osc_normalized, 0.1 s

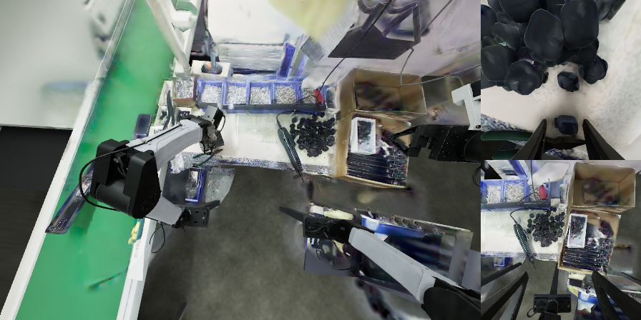R 280 -352 321, 49 1 -87, 1 -100 0, 95. L 336 221 15, 11 6 -99, 41 -91 -1, 53. Camera 122 55 642, 23 5 -97, 8 -100 -3

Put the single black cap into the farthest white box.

[0.000, 0.000, 0.000, 0.000, 0.000, 0.000, -1.00, 0.000, 0.000, 0.000, 0.000, 0.000, 0.000, -0.02]
